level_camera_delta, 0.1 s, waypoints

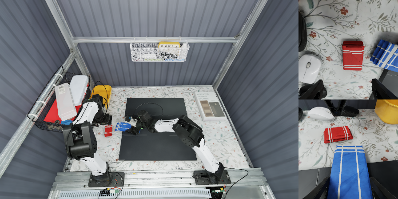R -150 849 432, -86 50 12, 12 -3 99, 62. L -304 793 415, -4 100 0, 99 4 14, 78. Camera 887, 0 78 63, 100 -1 0

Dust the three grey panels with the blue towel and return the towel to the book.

R532500492497500497493 L500501499500501500501
